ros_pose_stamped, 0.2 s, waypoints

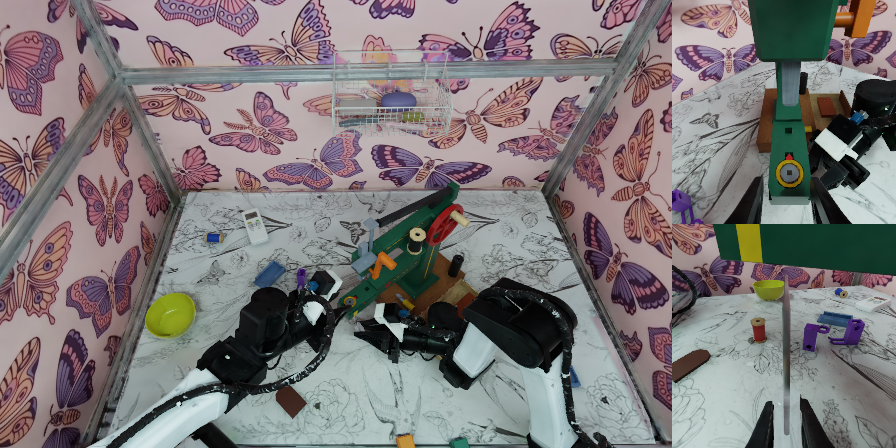R 257 28 71, 22 97 -13, 98 -22 0, 17. L 249 73 211, 60 -72 -33, -77 -64 -1, 34. Camera -108 70 880, 64 1 -77, 0 -100 -2
right_pose: {position: {x: 0.2573, y: 0.0279, z: 0.0710}, orientation: {x: -0.586, y: -0.469, z: -0.515, w: 0.413}}
right_gripper: {position: 0.0170}
left_pose: {position: {x: 0.2489, y: 0.0734, z: 0.2109}, orientation: {x: 0.736, y: -0.351, z: 0.526, w: 0.241}}
left_gripper: {position: 0.0343}

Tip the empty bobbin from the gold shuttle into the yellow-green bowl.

right_pose: {position: {x: 0.2573, y: 0.0289, z: 0.0748}, orientation: {x: -0.585, y: -0.468, z: -0.517, w: 0.414}}
right_gripper: {position: 0.0021}
left_pose: {position: {x: 0.2547, y: 0.0634, z: 0.2098}, orientation: {x: 0.734, y: -0.348, z: 0.529, w: 0.246}}
left_gripper: {position: 0.0334}
